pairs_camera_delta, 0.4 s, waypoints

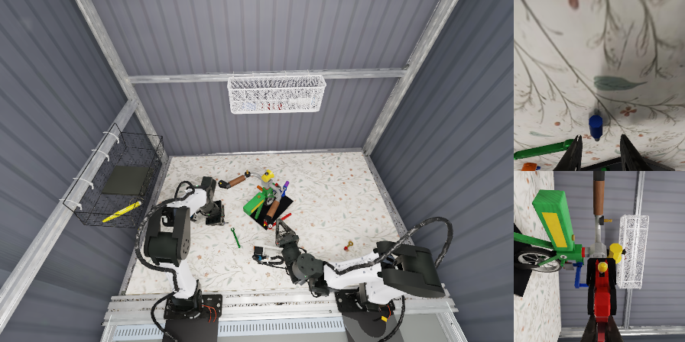R 77 179 742, -29 -77 57, -4 -59 -81, 7. L -155 220 950, 27 57 77, -7 -79 61, 36. Camera 898, -1 -64 -77

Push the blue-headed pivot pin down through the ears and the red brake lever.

R: position x=+0 y=+0 z=+0 rotation rx=+0.0 ry=+0.1 rz=+0.0 grip=-7 | L: position x=+0 y=+13 z=+7 rotation rx=-1.9 ry=-0.7 rz=-0.7 grip=+1
